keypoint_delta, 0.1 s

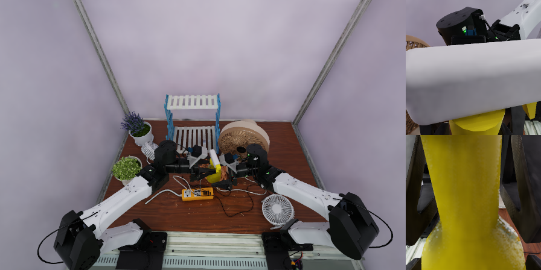R 34 640 333, -98 18 -6, -6 1 100, 87. L 35 575 333, 99 13 5, 4 1 -100, 42. Camera 883, -1 76 65, 100 1 0

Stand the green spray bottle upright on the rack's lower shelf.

R509500499502498492497499501 L487508501499503540502505457
